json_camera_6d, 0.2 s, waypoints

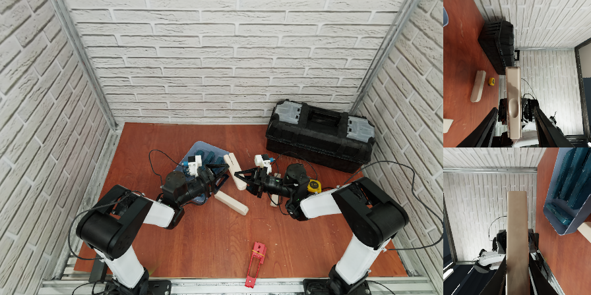R 56 99 816, -96 -21 17, -1 64 77, 25. L 11 83 823, 85 -41 34, 0 -63 -77, 56. Camera 877, 1 -64 -77
{"right": {"position": [0.056, 0.099, 0.816], "rotation": [0.268, -0.737, 0.620, -0.006, 0.643, 0.766], "gripper": 0.025}, "left": {"position": [0.011, 0.083, 0.823], "rotation": [-0.533, -0.656, 0.535, 0.002, -0.633, -0.774], "gripper": 0.056}}

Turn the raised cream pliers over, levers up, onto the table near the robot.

{"right": {"position": [0.056, 0.099, 0.815], "rotation": [0.269, -0.736, 0.621, -0.006, 0.644, 0.765], "gripper": 0.000}, "left": {"position": [0.034, 0.071, 0.841], "rotation": [-0.547, -0.644, 0.535, 0.020, -0.649, -0.761], "gripper": 0.056}}
